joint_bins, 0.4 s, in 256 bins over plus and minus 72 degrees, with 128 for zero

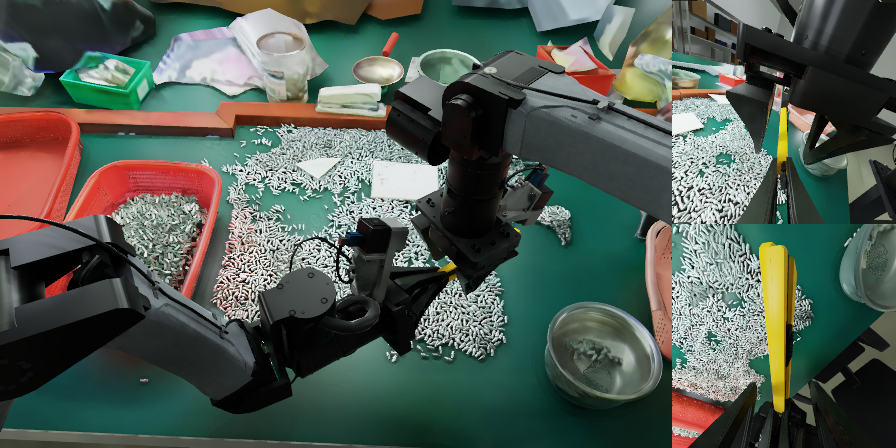R joints 45 122 116 -85 0 101, 286 -115 145, -2 -1 -100, -83 -56 2, 55. L joints -63 125 58 67 -6 -19, 275 -92 141, 55 -83 -1, -79 -52 33, 10. Camera -116 -3 687, 65 4 -76, 5 -100 -1

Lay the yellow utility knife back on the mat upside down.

128 127 127 128 128 128 155 128 128 128 128 129 214 0
